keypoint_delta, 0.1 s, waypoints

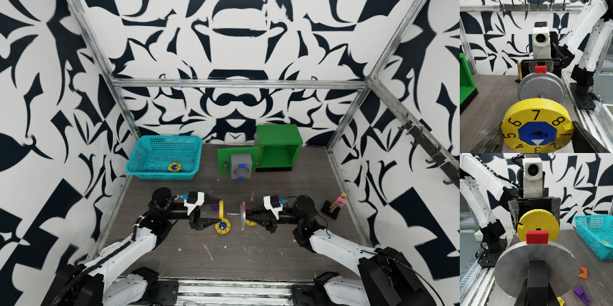R 71 642 268, -100 1 2, 2 4 100, 14. L -34 619 273, 100 2 3, 2 1 -100, 67. Camera 873, 1 76 65, 100 -1 0

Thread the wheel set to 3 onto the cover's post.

R501498502500499514500497487 L502505498499501508499503492
